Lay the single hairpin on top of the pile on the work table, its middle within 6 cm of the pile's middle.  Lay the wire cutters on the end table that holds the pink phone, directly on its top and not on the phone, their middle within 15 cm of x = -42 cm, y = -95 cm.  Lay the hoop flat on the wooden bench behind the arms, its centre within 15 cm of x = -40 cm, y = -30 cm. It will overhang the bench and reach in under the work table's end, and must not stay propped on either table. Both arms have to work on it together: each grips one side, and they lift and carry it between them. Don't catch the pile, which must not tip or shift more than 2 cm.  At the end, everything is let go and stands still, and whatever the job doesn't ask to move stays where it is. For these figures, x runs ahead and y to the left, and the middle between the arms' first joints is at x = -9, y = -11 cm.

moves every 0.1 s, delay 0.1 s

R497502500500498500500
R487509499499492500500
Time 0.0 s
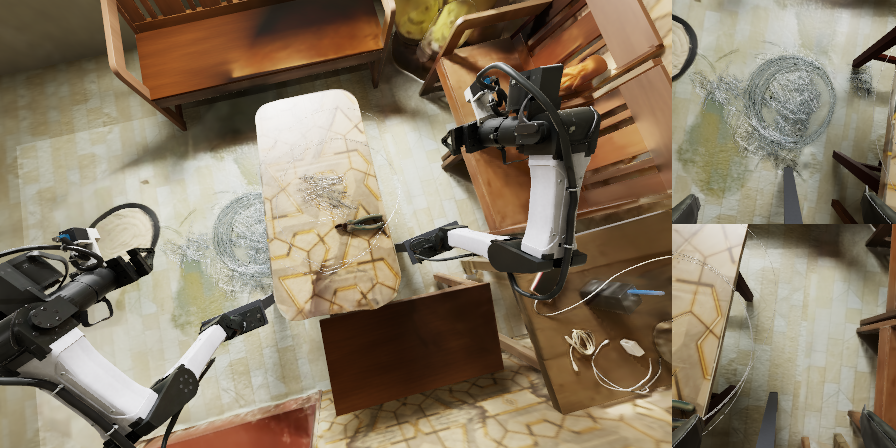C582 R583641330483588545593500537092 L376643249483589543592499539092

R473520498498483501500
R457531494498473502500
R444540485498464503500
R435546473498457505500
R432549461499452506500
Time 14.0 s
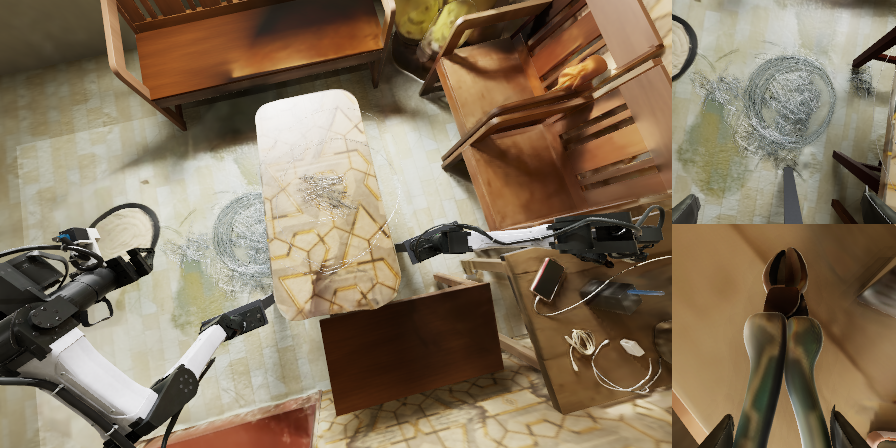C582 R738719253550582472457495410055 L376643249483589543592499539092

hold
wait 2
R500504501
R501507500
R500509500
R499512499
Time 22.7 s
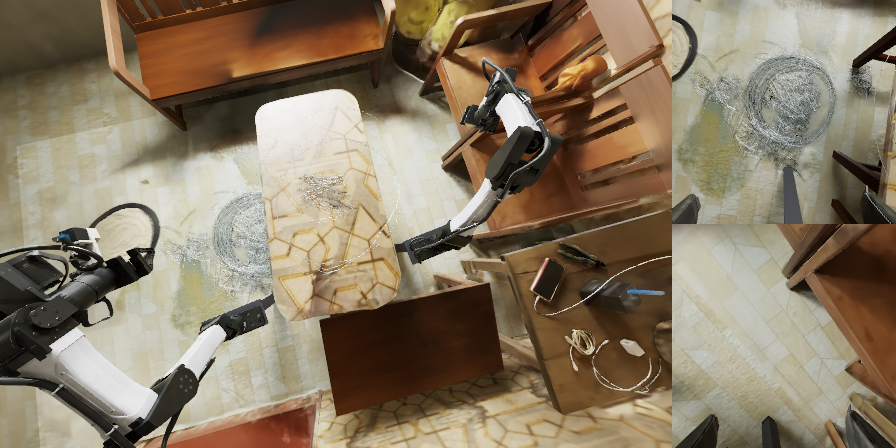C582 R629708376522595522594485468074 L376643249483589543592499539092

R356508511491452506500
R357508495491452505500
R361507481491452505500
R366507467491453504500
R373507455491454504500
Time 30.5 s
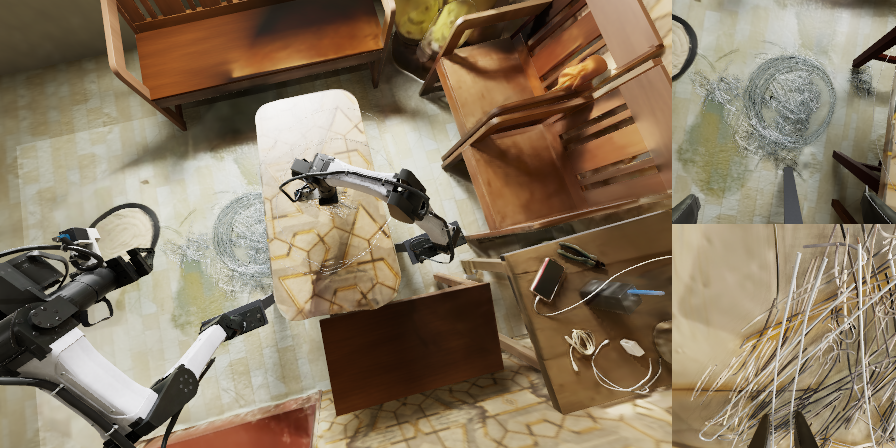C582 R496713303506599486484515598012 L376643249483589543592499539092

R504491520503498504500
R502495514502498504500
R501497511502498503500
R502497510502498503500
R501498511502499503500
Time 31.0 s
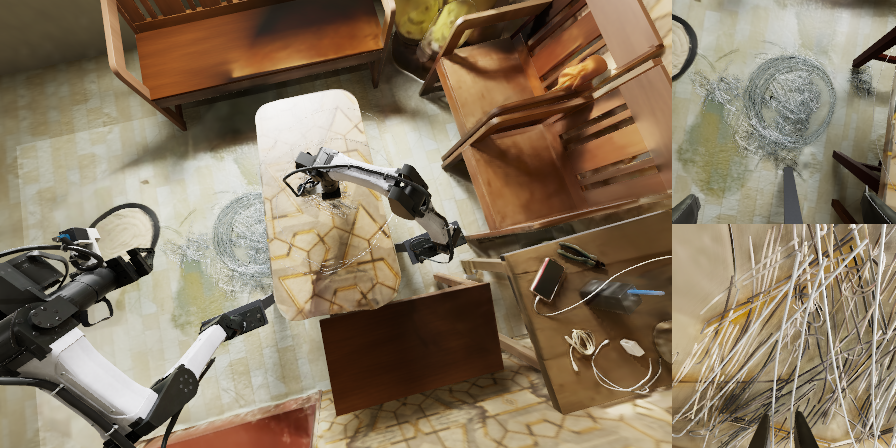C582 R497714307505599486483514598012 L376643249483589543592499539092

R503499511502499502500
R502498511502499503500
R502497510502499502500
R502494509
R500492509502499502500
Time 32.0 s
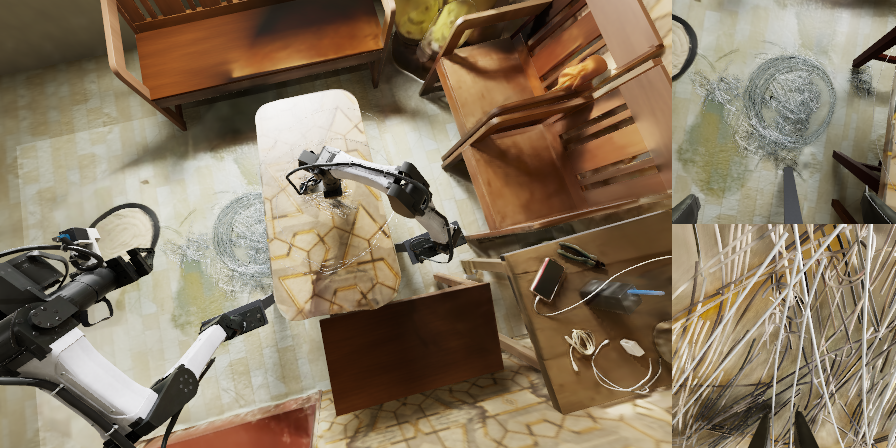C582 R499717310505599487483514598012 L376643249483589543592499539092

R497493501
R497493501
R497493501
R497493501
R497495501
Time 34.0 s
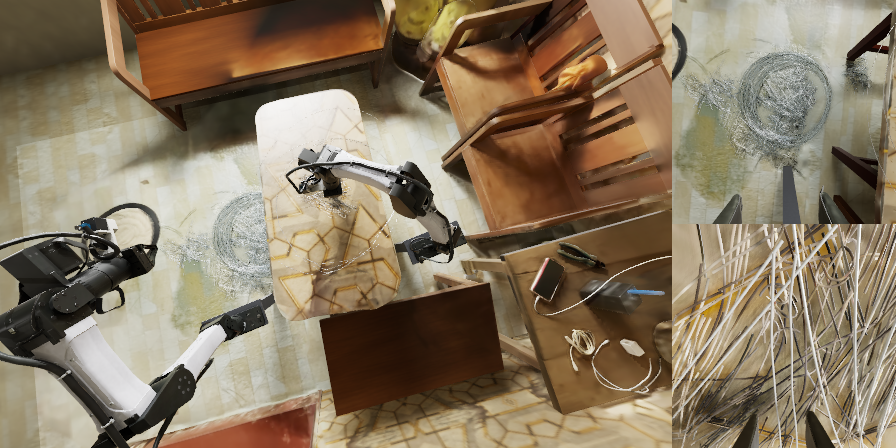C582 R498715311503599488482512598026 L381650256487591540595500531027

R500473502 L516533524492502499495
R510470501498495502500 L515533524492502499500
R520474499496491503500 L515533524491503500500
R534484494493486503500 L516533524491503500500
R544494489490482502500 L517533525492503500500
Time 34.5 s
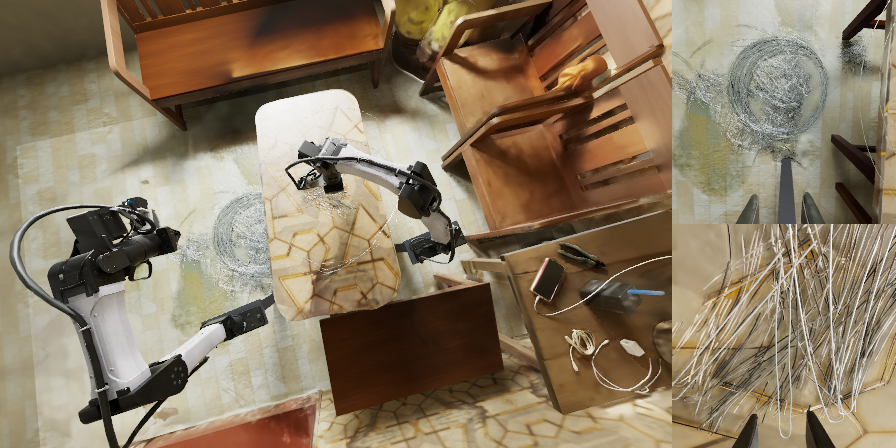C582 R501703312499599489476511597026 L389662267491595532597501523022

R547502485488479502500 L517533525492503500500
R544505484488477503500 L516533524492503500500
R543504484488476504500 L516533525492504500500
R542503483488476505500 L517531526493504500500
R542502484488476506500 L517528528494504500500
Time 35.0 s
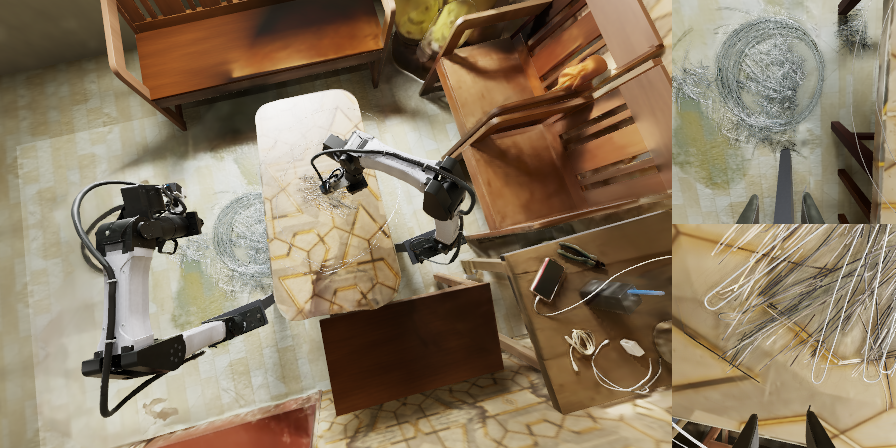C582 R517702309499598479456518588026 L396675276495598521599502516022

R542502483488476506500 L517524531496504500500
R542503483488476506500 L517522533497504500500
R542503482487476506500 L517523532497505500500
R543503481487476506500 L518524532496505500500
R544502480486476505500 L518525532496505500500
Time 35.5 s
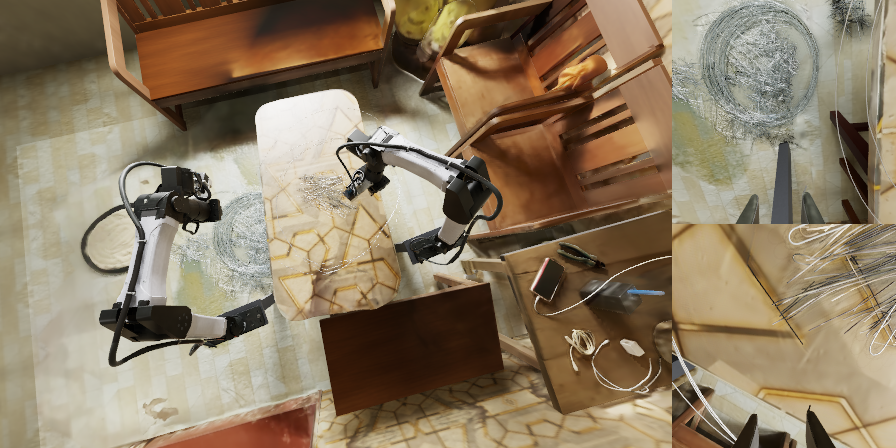C582 R532700307498595470433521571026 L403688286497599511600502508022

R544503480487476505500 L519525532496505500500
R543504479487477506500 L519526530495505499500
R539510477489481505500 L518525527496504499500
R532513477490486504500 L516523523497503499500
R526514477492490502500 L514518519498502499500
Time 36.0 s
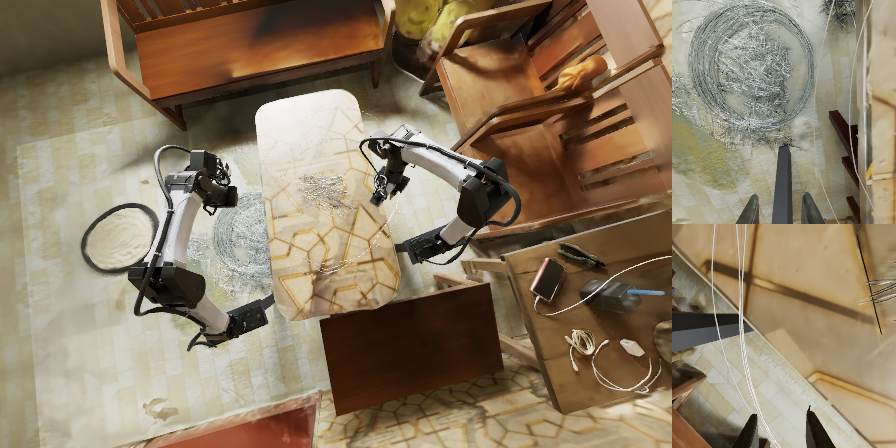C582 R548700303502592461417523550026 L409700298498600505600502501022

R517512483493494501500 L510510513
R514512484494496500500 L508508511
R512513485494498500500 L508508510
R513513484494499499500 L508510510
R513512485494500499500 L508510508
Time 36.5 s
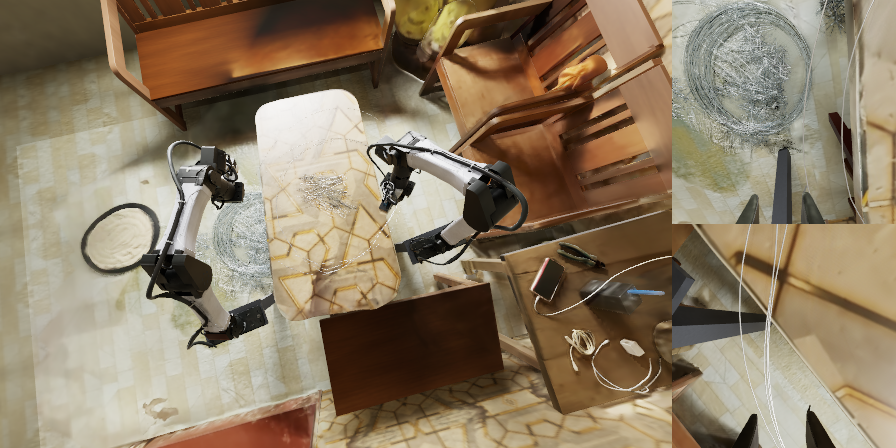C582 R552703299502591459413522544026 L412705303498600504600502500022

R512511485495500499500 L508509509
R511511485495500498500 L507507510
R511510485494500498500 L507507510
R511511485494500498500 L507508509
R510509487494500498500 L506506508
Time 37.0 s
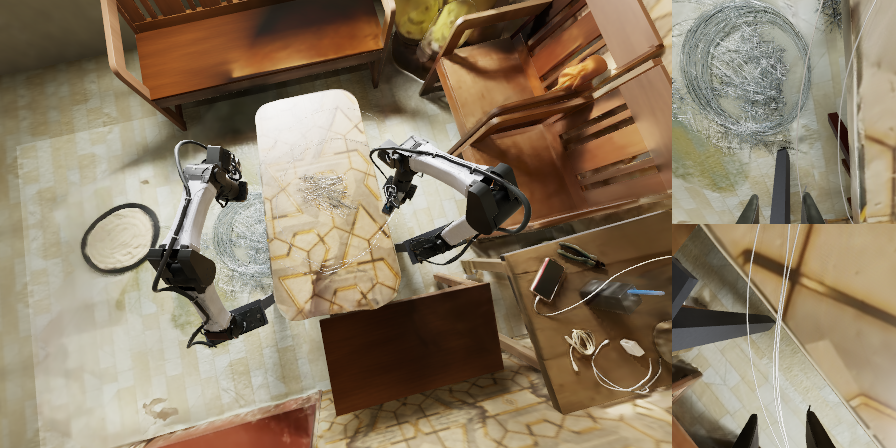C582 R555705297502591459413522544026 L413708304498600502600502500022

R509507488495500499500 L506504507
R508506490495500499500 L505501507
R507506489495500498500 L505501507
R507506490494500498500 L504501507
R507506490494500498500 L504501506
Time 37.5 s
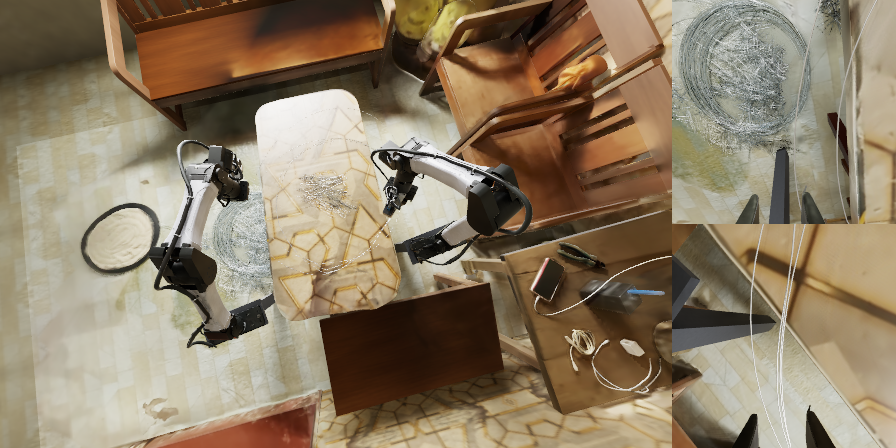C582 R555706296502591459413522543026 L414709305498600502600502500022

R505505491495500499500 L504501504
R504504493496500499500 L503501503
R502503495497501499500 L501501502
R501502498
R501502498
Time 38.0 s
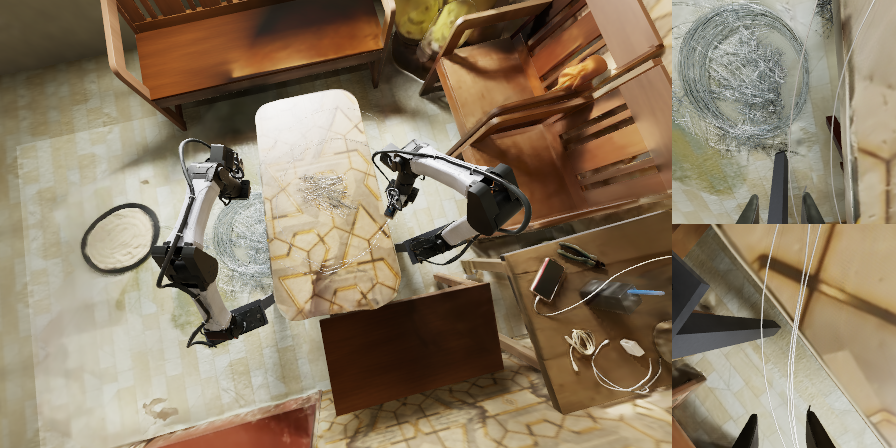C582 R557707294503590456413523543026 L415709306498600503600502500022

R501502499
hold
hold
hold
hold
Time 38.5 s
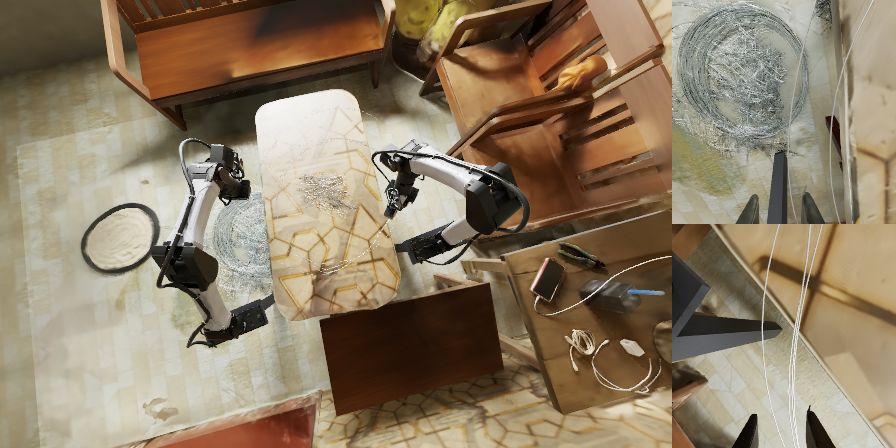C582 R557707294503589455413524543026 L415709306499600503600501500022

hold
R501507496500500500519 L501508500
R501515492500500500519 L502516501
R500512493500500500510 L502516497
R499511493 L502522491496500501500
R497512494 L502523490496501501500
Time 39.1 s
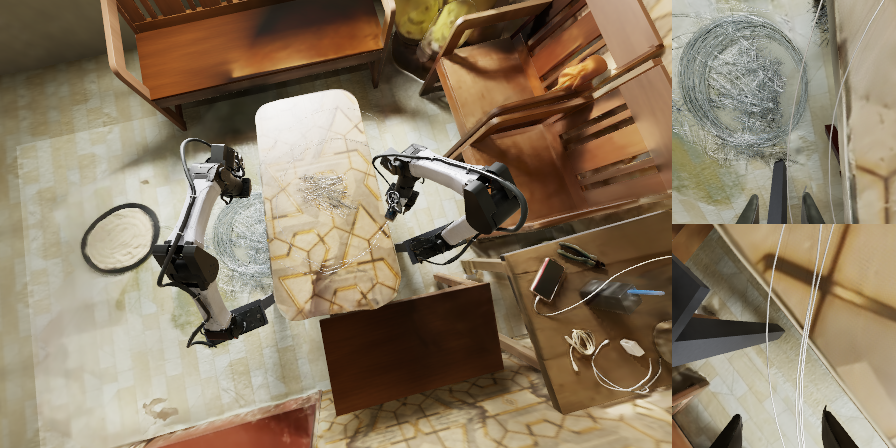C582 R558711292503589454413525543045 L415711309499600507600501500022

R498513493 L502523490495501501500
R498509494 L501518489495500501500
R497507495 L501517490496500501500
R496507496 L501515491497500500500
R496508495 L501516491496501500500
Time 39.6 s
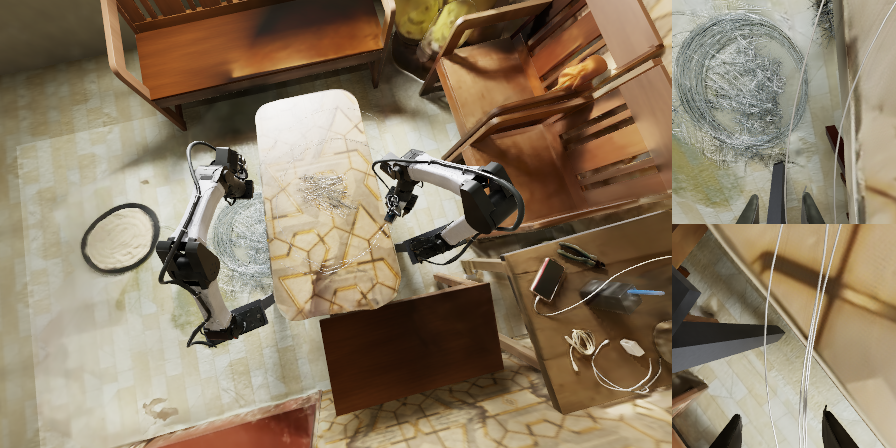C582 R559715290503589454413525543045 L415716309499600507600501500022

R497508495 L500516490496501501500
R497508495 L500517490496501501500
R497507496 L500516490496500501500
R496504497 L501513490496501501500
R496502498 L500511490496501501500
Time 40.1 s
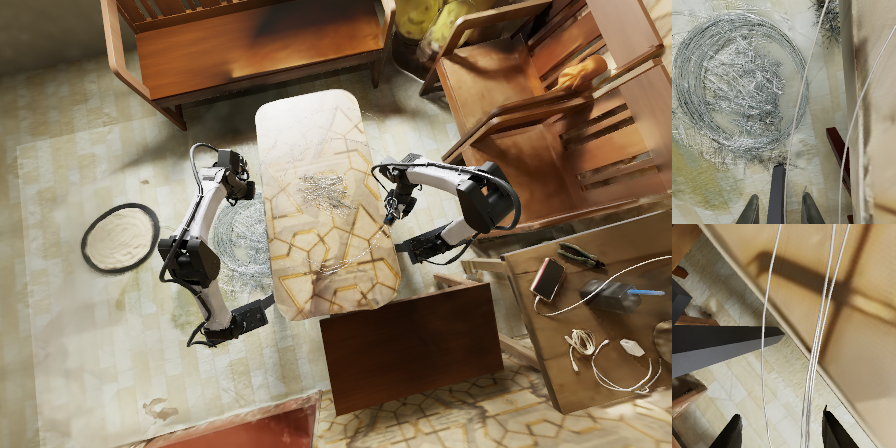C582 R559718289503589454414526543045 L415719309499600507600501500022

R496501499 L501509490496501500500
R496501500 L501509490496501500500
R496501500 L500508490496501501500
R496501500 L500508490496501501500
R497501500 L501507492497500501500
R498500500 L501504495
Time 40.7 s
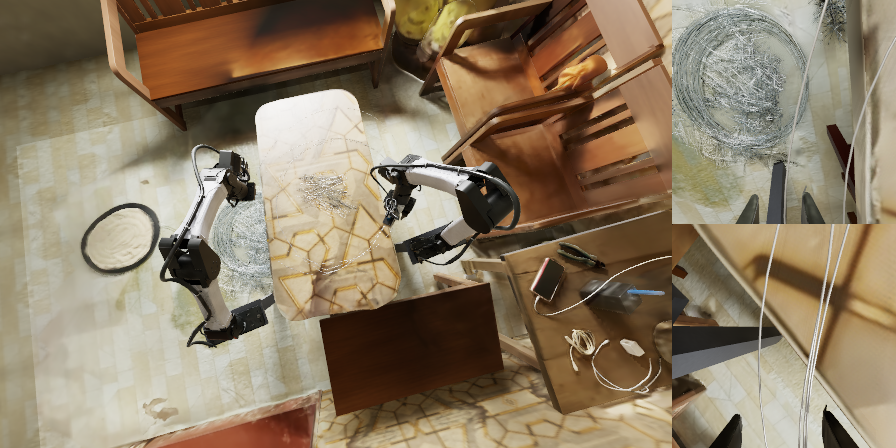C582 R558718288503589454413525543045 L415721308499600505600501500022

L500502497
hold
hold
R500500500501500500460 L499499500500500500477
R500500500501500500460 L499499500500500500477
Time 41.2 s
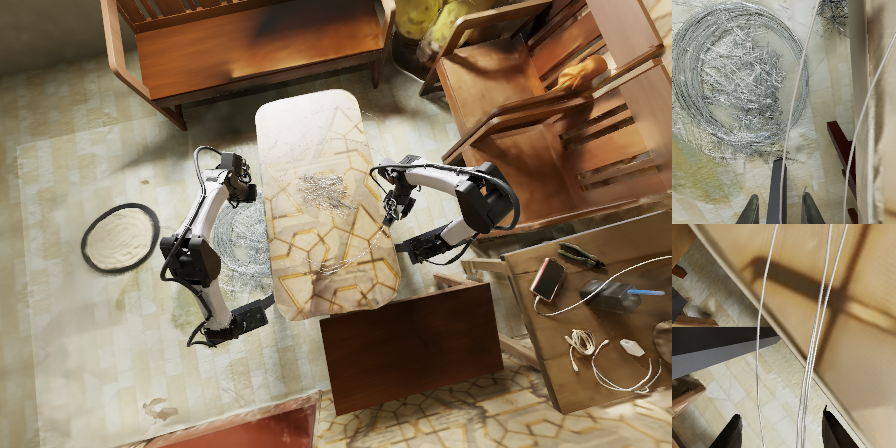C582 R558718288503589454413525543036 L416722307499600503600501500014

R500500500500500500473 L499499500500500500494
R501500500500500500474
R501500500500499500474
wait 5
R501492499 L500492499
R500485498 L500485498
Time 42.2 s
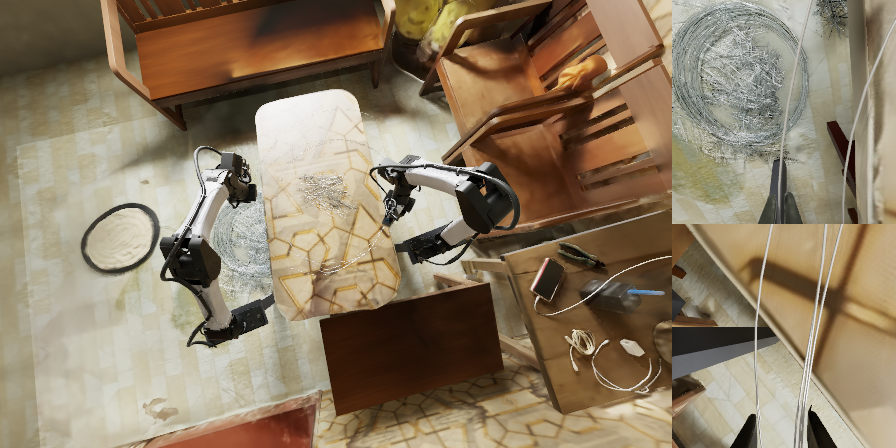C582 R558718288503589454413525543027 L416722307499600503600501500003

R500473492 L500473492
R497463489503500501490 L500461486502500499497
R495456478505500502490 L500451472505499499497
R493454469506500502490 L499444463508499499497
R493467478505501503490 L498454475508499501497
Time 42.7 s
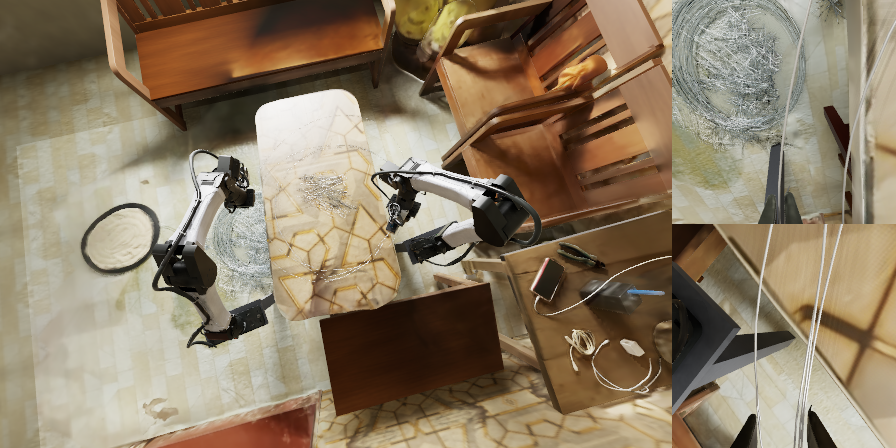C582 R560707280507588454413528541027 L417715297501600498600499500003

R493482491503503503490 L498469495508499501497
R496492500501503501490 L499485504505499501497
R497494501 L500490503504499501497
R497494501 L500490504504499501497
R497494501 L500490504504499501497
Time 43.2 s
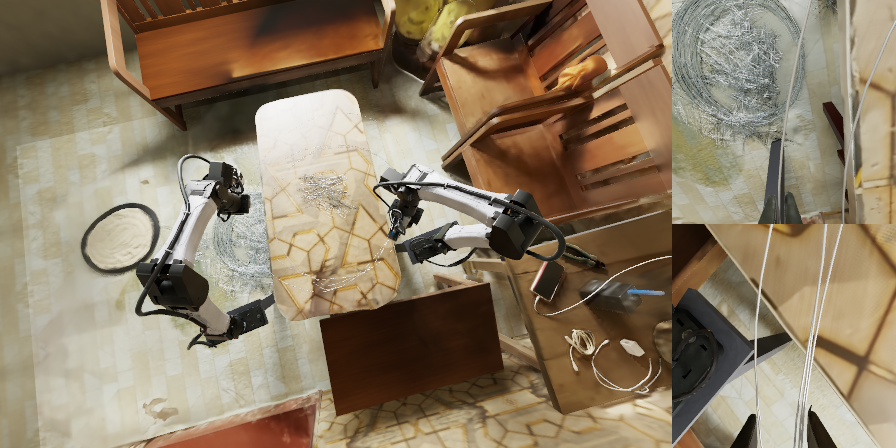C582 R559702276505590456413526542027 L416708293500600502600500500003

R497495502 L500490504504499500497
R497496502 L499490503504500500497
R497497502 L499491502
R499498501 L499495501
hold
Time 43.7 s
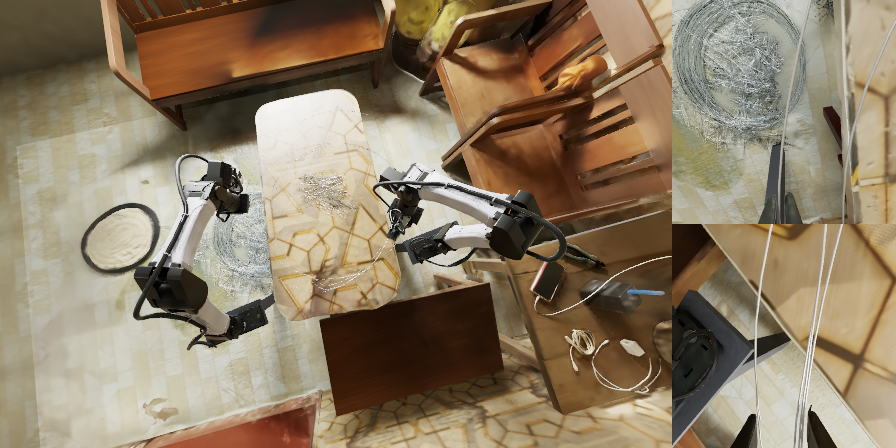C582 R558701276504590457413525543027 L416706293500600505600500500003

hold
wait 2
R501493488501500500490 L502494486
R503486476501499499490 L504489472501499499497
R503481467 L504483463
R505482466501501499490 L505483462
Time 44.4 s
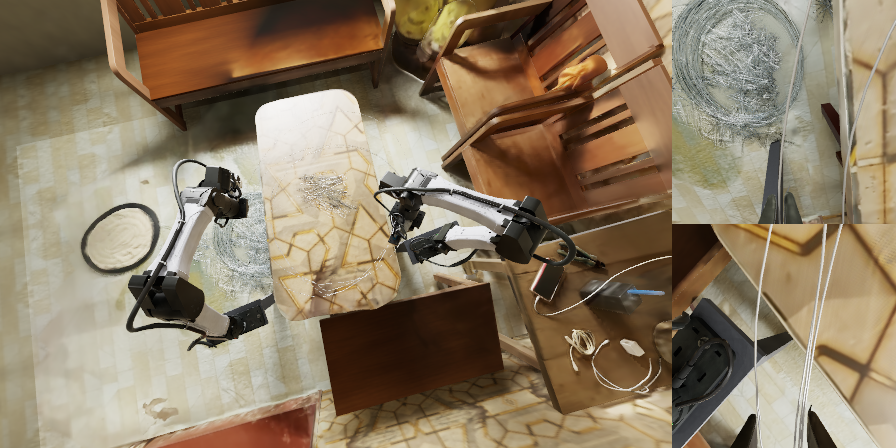C582 R558698272506591458412524541027 L417703287501600506600499501003

R506483465500501498490 L506487462501498499497
R507484465 L507491461
R508485465499502497490 L508492461500498499497
R509485466499502497490 L510492461500498499497
R509484467499502497490 L511492461500497499497
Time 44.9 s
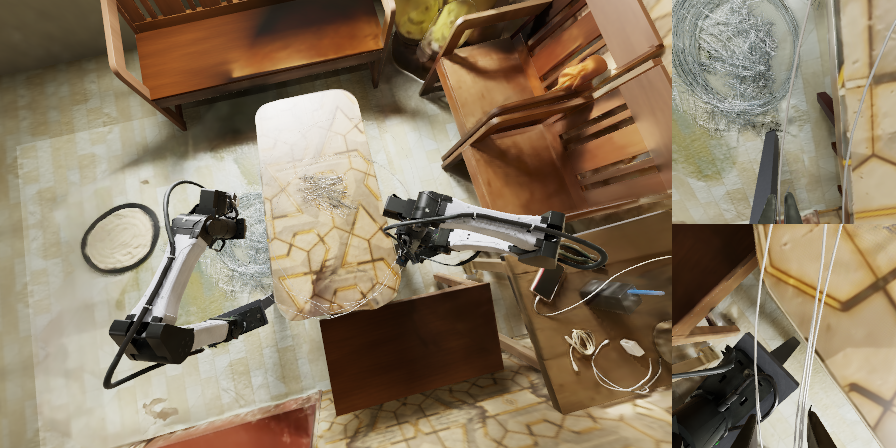C582 R562690258508592460411524539027 L419696270502600508600498502003

R509483468499502497490 L512492461499497498497
R509482468499502497490 L512493460498496498497
R510482468499502497490 L512494458497496498497
R510482468498502497490 L513495458497496498497
R511481469497502496490 L513496458496496497497
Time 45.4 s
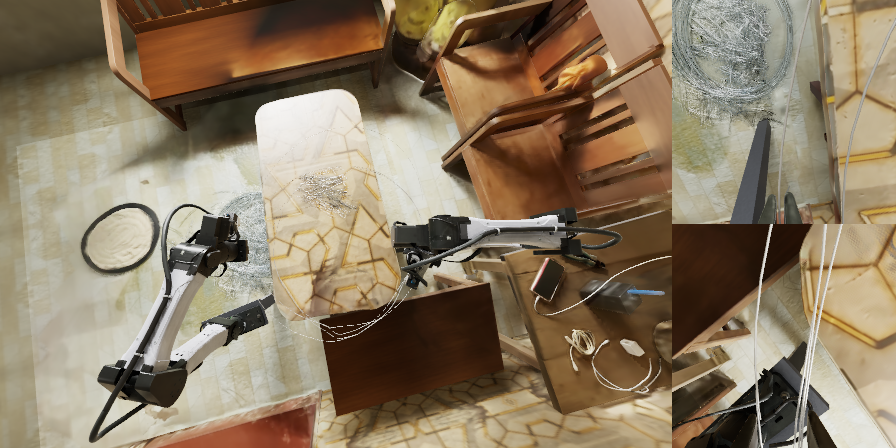C582 R566683245510592462410525537027 L424691254504599510600496505003

R511480469497502496490 L513496458496496497497
R510479468496501495490 L513497458495496497497
R510478468496501495490 L514496457495496497497
R510478468496502495490 L514497457494495497497
R509477467495502494490 L513497457493495497497
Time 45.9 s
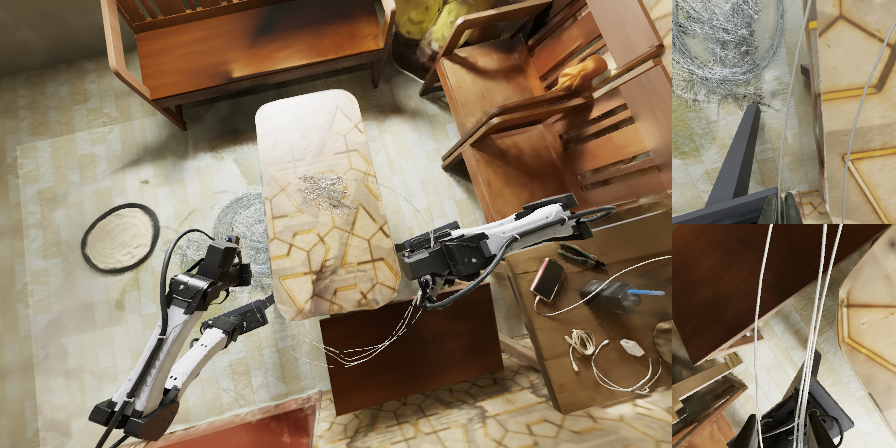C582 R572673231514590460410529533027 L430687235508599509599492507003

R508476467495501494490 L512498457492495497497
R507476467494501493490 L511498457492495497497
R506475467494501493490 L511497457491495497497
R506474467494501493490 L511496456491494497497
R506473467493500493490 L511496456490494497497
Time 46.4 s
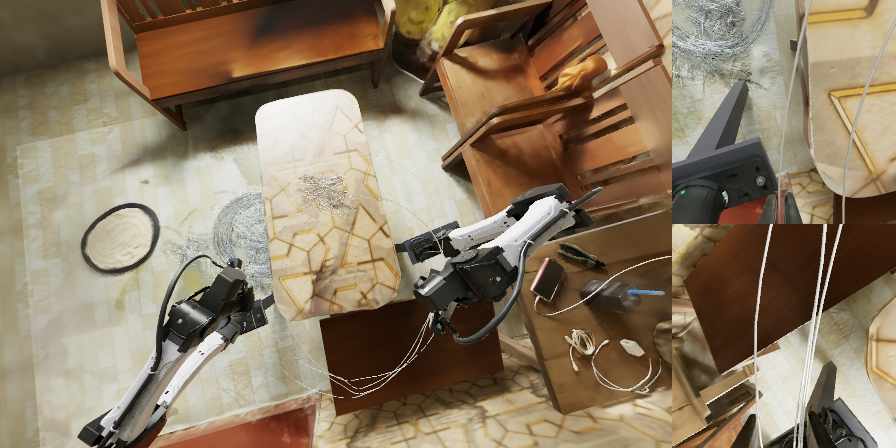C582 R575664221519587455411535530027 L435685219512599505599487509003

R505472467493500493490 L510495456489494497497
R505471467492500493490 L510494456488494497497
R504474470493500493490 L509494461489494498497
R504473470492500493490 L508492461488493499497
R504472468492500493490 L509489459487494499497
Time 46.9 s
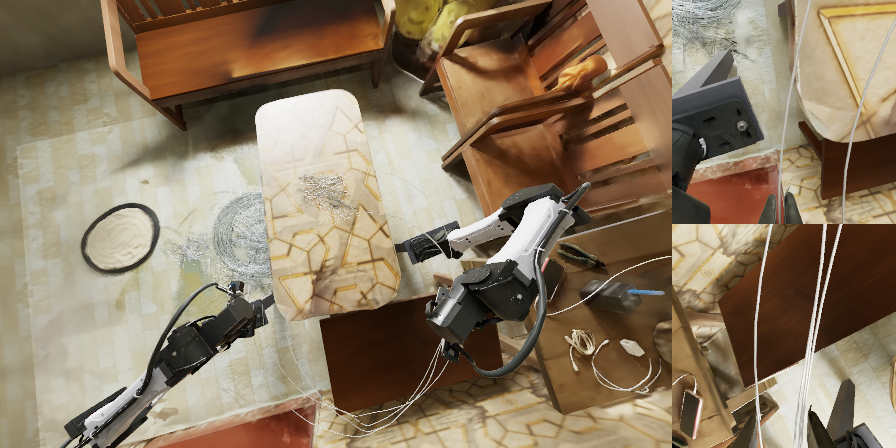C582 R578653209525582448413543525027 L439682202519598497598482512003

R502477474493500495490 L507489468489494500497
R502475473492501496490 L508485469489494500497
R502472470491501496490 L509480467489494499497
R501476473492501496490 L508482472491495499497
R502471469491501496490 L509477468489495500497
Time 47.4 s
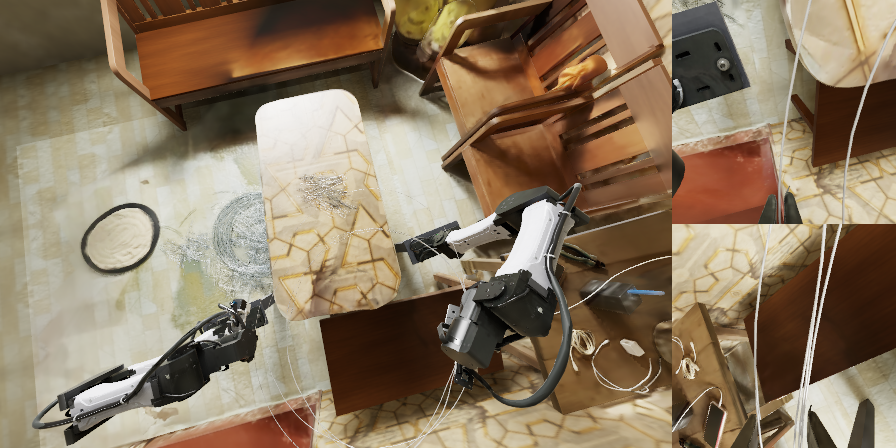C582 R580643200529575440415549520027 L442678188524596486597478514003

R505465463489501495490 L512471462487496500497
R508455456486503495490 L516461456484497500497
R512452455486504494490 L517458455482497502497
R515450455486505493490 L520455458482498503497
R516451455487506493490 L521453459482500503497
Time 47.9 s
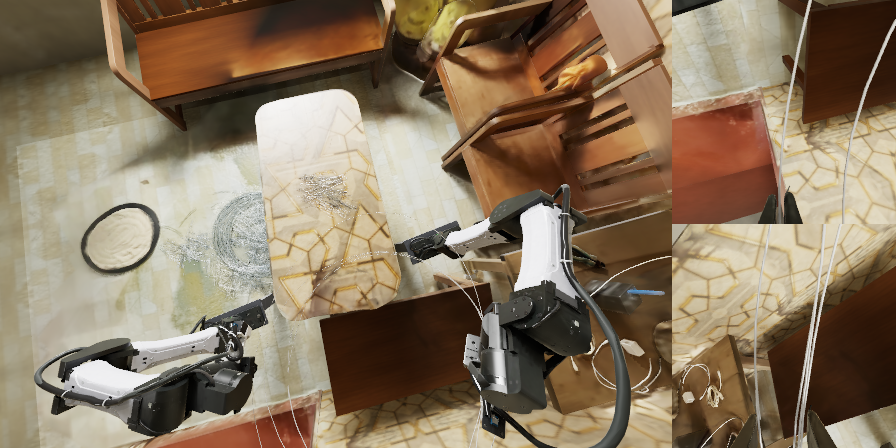C582 R584626185529562427417554512027 L447665173528591470596476516003

R517453455488507494490 L523453462483502503497
R518455454489508494490 L523453463483504502497
R519458452489509495490 L524454465484505502497
R520460451489510495490 L525456466484507503497
R518468454490510496490 L523463469486507502497
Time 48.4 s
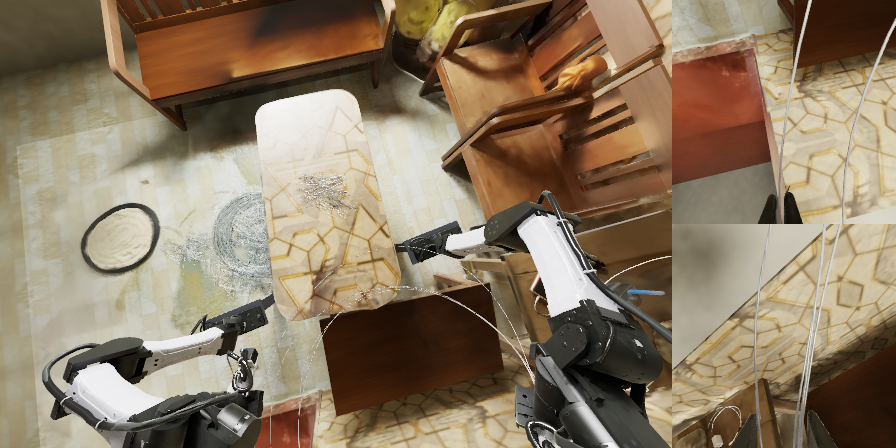C582 R595603166526543413420560505027 L458645158526582449597479515003

R516475457492509496490 L523470472488507502497
R515480459493509497490 L521475475489506502497
R516485457493509498490 L524480475490506502497
R518490456493509499490 L526485475491506502497
R519493455494509499490 L528488475491506502497
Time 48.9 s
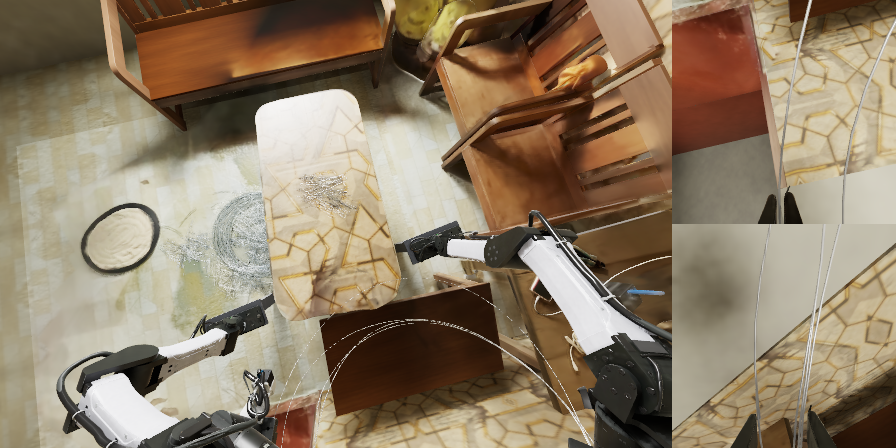C582 R603593153521532408422563504027 L466636149522575438597480510003

R520502455496508499490 L529496476493506502497
R520508455496508500490 L528502476494506502497
R520513456497508500490 L528507477495505502497
R519521458499508500490 L527514480497505503497
R518527459500507500490 L525519482498504503497
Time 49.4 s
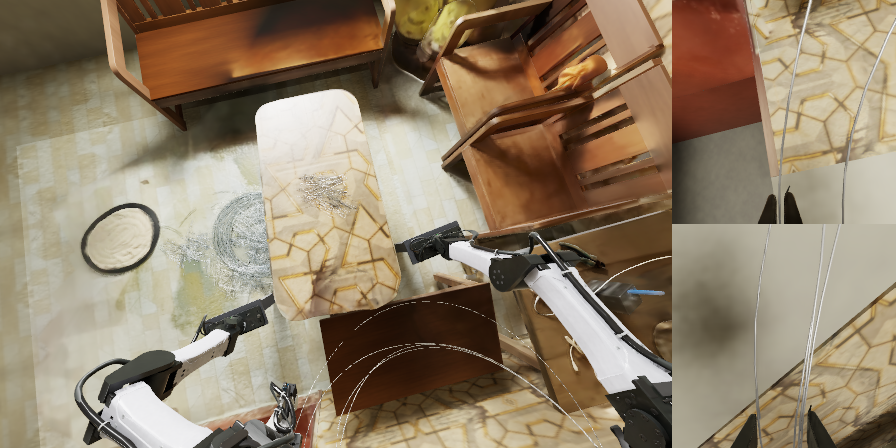C582 R613593139515526404423564505027 L477636141518570431598480505003

R517532461501507501490 L524524484499504503497
R516544462504506501490 L521532487501504504497
R516553462507505501490 L519539490503504506497
R515557463508505501490 L518542492504504506497
R513558466508505501490 L516544495506504505497
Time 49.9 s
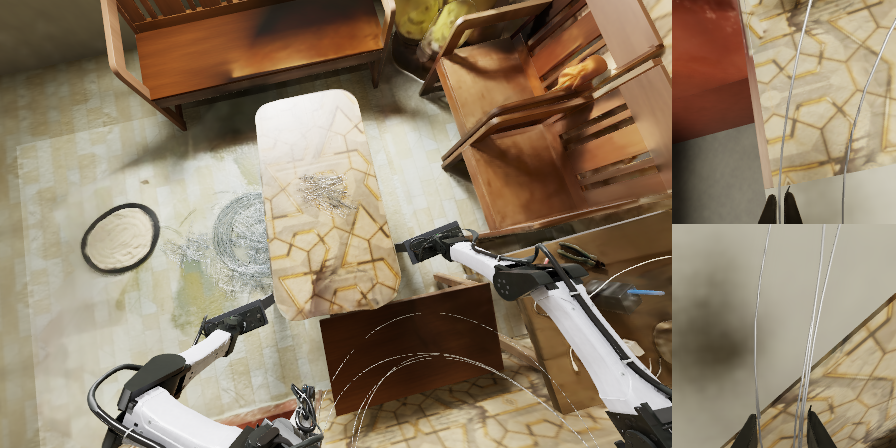C582 R620601128509525404423564509027 L485644137515570430598480501003

R511558470508505501490 L515546497507503504497
R509559473509504502490 L514548499508503503497
R507560476509504501490 L512550502509502504497
R506562477510504501490 L510551505510502504497
R505564479510504501490 L508551506510502504497
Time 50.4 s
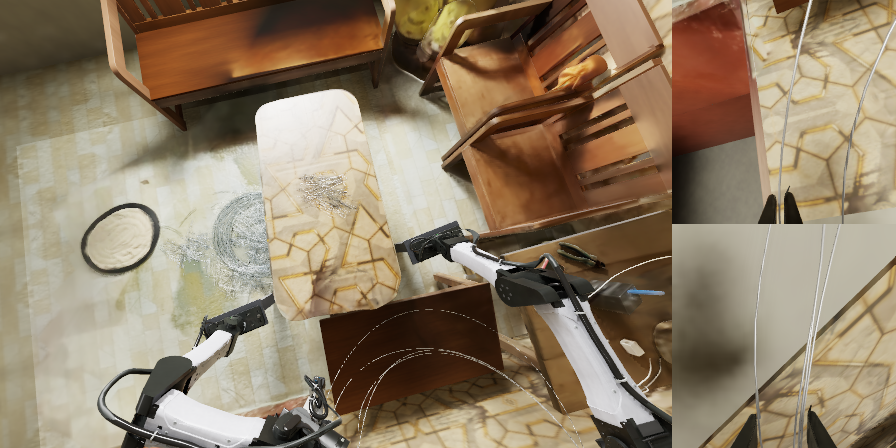C582 R624618121507533406423562516027 L489658136512574434598481497003

R503564481510503501490 L506551508511502503497
R502565484510503501490 L505551509511502503497
R501565485511503501490 L504551510511502503497
R500565487511503501490 L503551511512502503497
R499566488511503501490 L501551512512502504497
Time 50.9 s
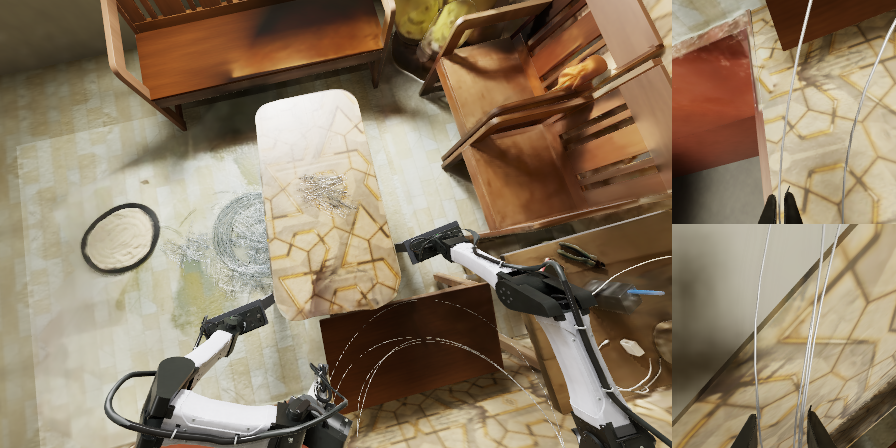C582 R625636117505543410423559524027 L490674139511580441598482494003

R498566489511503501490 L500551513512502504497
R496565490511503501490 L499550514512502504497
R495565491511503501490 L498550515512502504497
R494565492511503501490 L498550515513502504497
R493565492511502501490 L497550516513502504497
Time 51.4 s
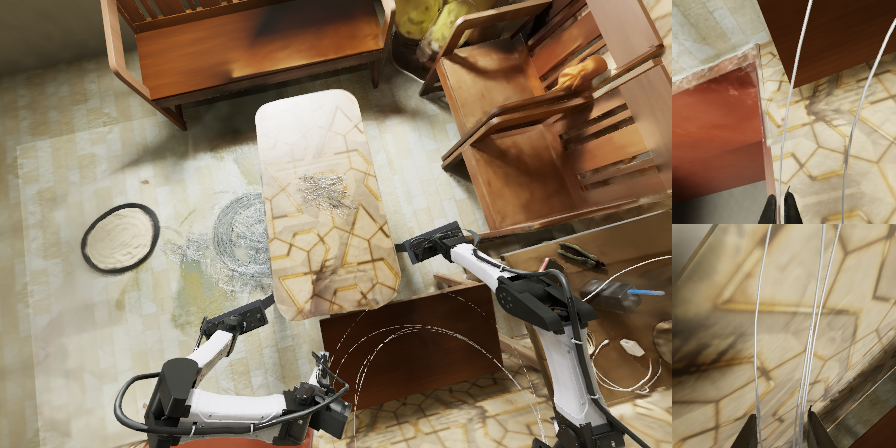C582 R626655116503554416423555532027 L490689143510587451598483491003

R491566493511502501490 L495549516513502504497
R490565494512502501490 L493548517513502504497
R490565495512502501490 L493547517513502504497
R490566496512502501490 L493547516514502504497
R490567498512502501490 L492547516514502505497
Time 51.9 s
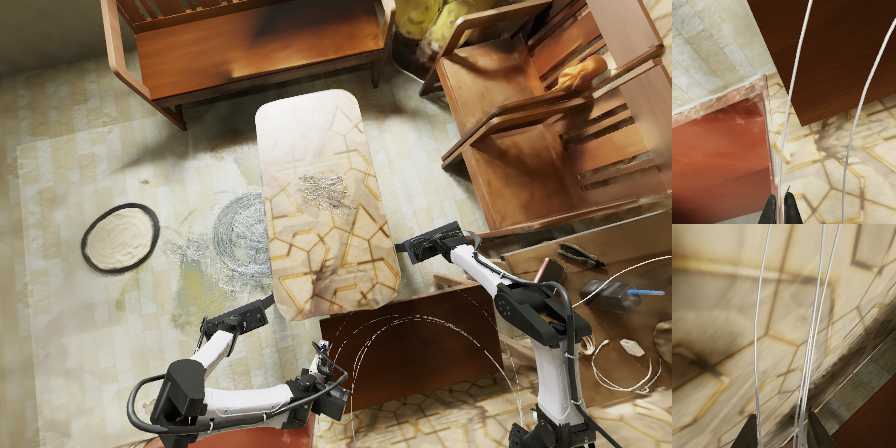C582 R624673115502564423423550540027 L489703149510592462598484488003

R490568498512502501490 L491546517514502505497
R489567498512502501490 L490545517514502505497
R488565498512502501490 L490544517514502505497
R488565498512502501490 L490543516514502505497
R488564498512503501490 L490542517514502505497
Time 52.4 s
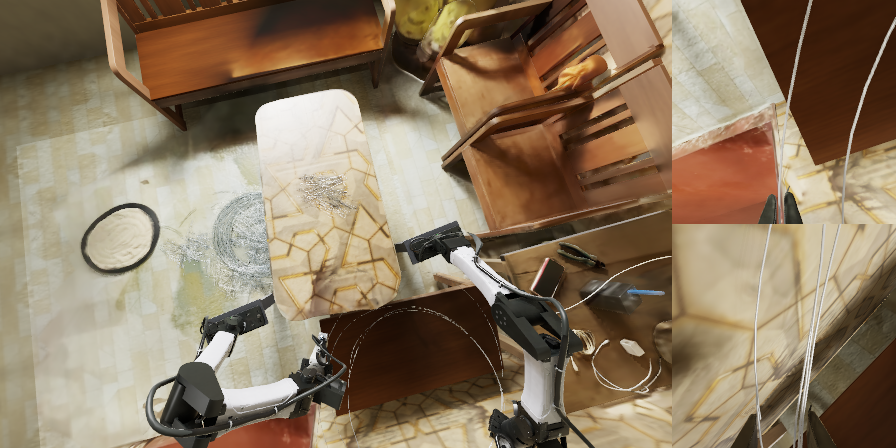C582 R622693115500574433424544547027 L487716153509596475598487485003

R488562497511503501490 L490541517514502504497
R488558495510503501490 L490540516514502504497
R488555494509503500490 L491538515514502504497
R488554494509503500490 L491537515514502504497
R488555494510503501490 L490536515514502504497
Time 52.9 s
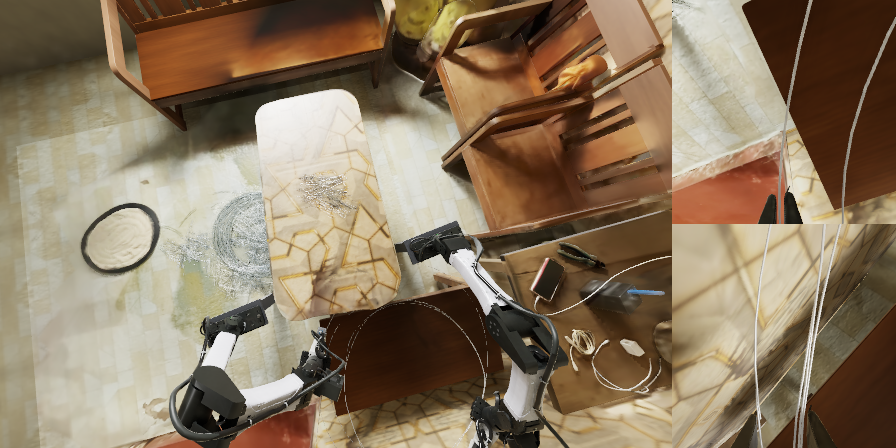C582 R619715115498584445424534555027 L485729158507599489598491482003

R488556494510503501490 L490536515514502505497
R488556494509503501490 L489535515514502505497
R487556495509503501490 L489535514514502505497
R487555496509503501490 L489534514514502504497
R487552496508503501490 L490533513513502504497
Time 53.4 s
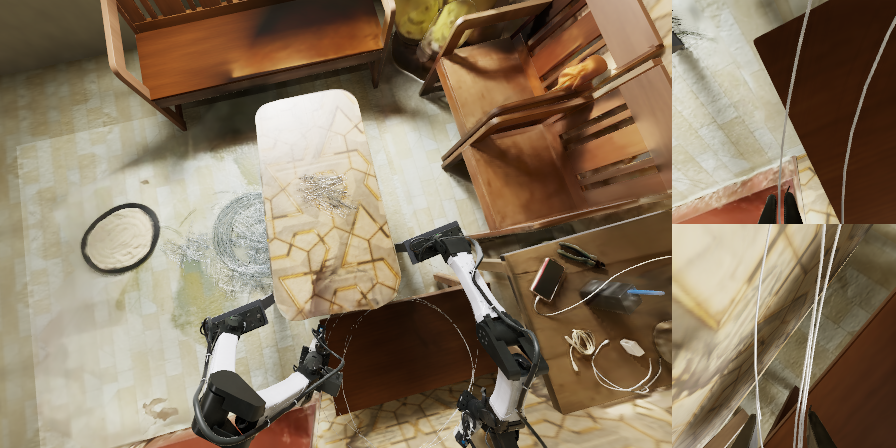C582 R617732114496590456424526560027 L483738160505600500597495478003

R489541497506503501490 L490526512511501504497
R490537498505502501490 L491523511510500504497
R491533498504502501490 L492522509509500504497
R491532498504502501490 L492522508508500504497
R490532500504502502490 L492521508508500504497
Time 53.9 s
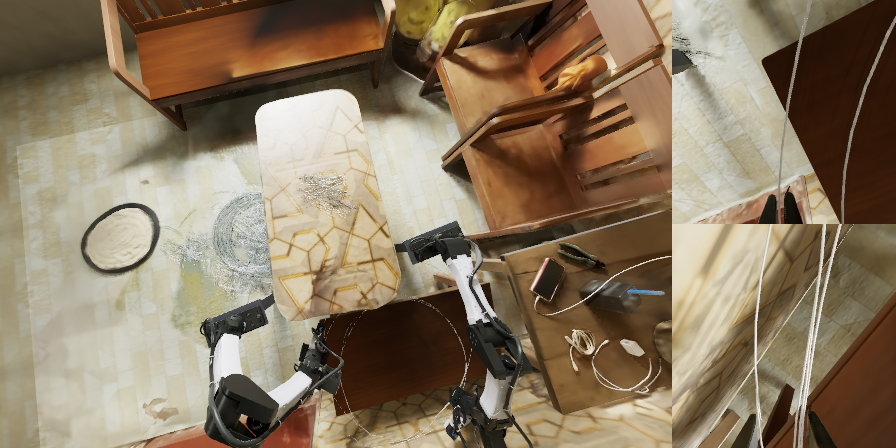C582 R616743113495593462425522563027 L482745162504600508597498477003

R491529499503502502490 L493518507507500503497
R492525499502502502490 L495517506506500503497
R492523500 L495517506506500503497
R491524501 L495517506505500503497
R491524501502501502490 L495517506505500503497
